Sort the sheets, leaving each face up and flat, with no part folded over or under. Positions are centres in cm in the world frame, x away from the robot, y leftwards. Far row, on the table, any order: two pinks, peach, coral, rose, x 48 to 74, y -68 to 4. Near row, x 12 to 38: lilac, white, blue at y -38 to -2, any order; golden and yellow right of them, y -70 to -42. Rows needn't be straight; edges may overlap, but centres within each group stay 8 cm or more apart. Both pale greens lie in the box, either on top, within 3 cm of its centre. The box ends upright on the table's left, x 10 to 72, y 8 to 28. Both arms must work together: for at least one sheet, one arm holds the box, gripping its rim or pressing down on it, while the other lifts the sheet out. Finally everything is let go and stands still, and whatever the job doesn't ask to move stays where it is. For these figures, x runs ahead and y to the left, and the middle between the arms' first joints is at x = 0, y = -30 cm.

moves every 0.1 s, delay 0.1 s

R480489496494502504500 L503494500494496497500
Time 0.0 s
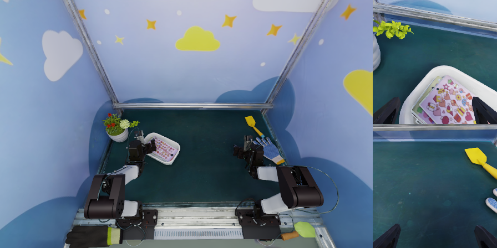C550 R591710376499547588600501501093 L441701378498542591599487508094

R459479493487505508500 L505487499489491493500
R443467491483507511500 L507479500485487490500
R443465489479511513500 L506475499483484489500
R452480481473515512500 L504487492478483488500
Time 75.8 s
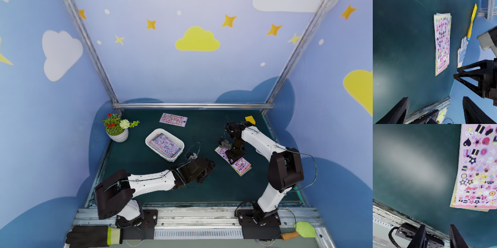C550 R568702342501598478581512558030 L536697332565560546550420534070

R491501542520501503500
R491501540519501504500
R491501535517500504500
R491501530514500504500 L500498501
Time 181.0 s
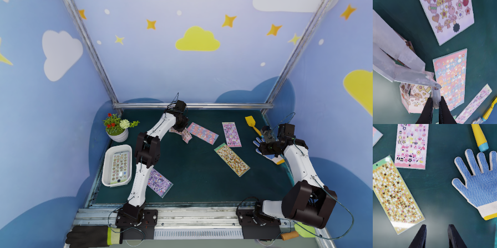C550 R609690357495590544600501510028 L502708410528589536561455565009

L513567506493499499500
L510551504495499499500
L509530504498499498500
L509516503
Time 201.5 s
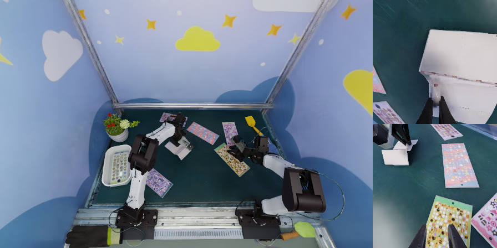C550 R566703364432555549560503580028 L494720386517597519437526427009

L479506520
L477504519
L479502518
L481501517499503499500
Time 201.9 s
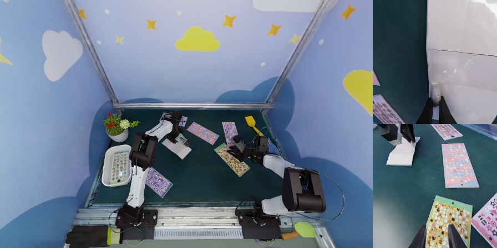C550 R566703364432555549560503580028 L488722393516597519438525426009

L481502515498503499500
L487502509498503499500
L492502502498503499500
L497501497498503499500
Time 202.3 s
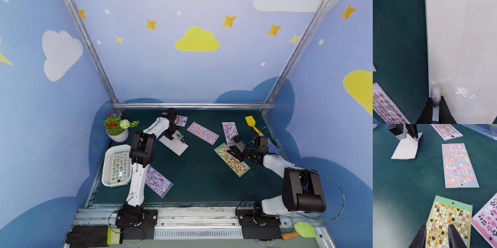C550 R566703364432555549560503580028 L483723399515597520438525426009

L499500497498503499500
L500500497498503499500
L500500497498503499500
L500501498
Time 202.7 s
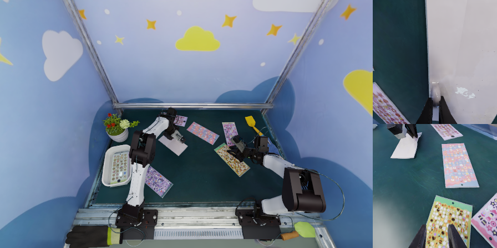C550 R566703364432555549560503580028 L483722399515597519437524426009

L501502498
hold
hold
hold
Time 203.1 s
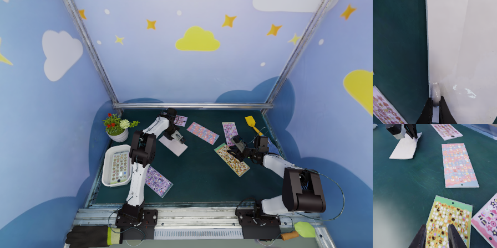C550 R566703364432555549560503580028 L483723398517597517435524427009

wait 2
L497489499
L496479497
L493469494499499501500
L492462492499499502500
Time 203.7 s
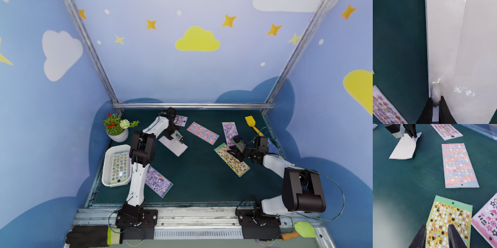C550 R566703364432555549560503580028 L482721397516598515435522427009

L490457490499499502500
L488455488499500503500
L485456485500500503500
L484458484500500503500
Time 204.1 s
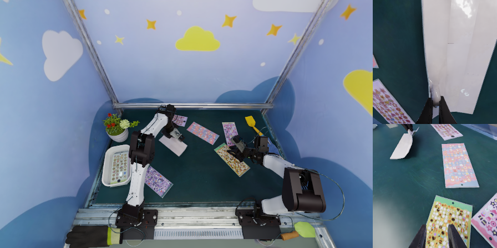C550 R566703364432555549560503580028 L481715395515598512435518426009

L487466487501500503500
L491474492502500502500
L494480497503500502500
L495482499504500502500
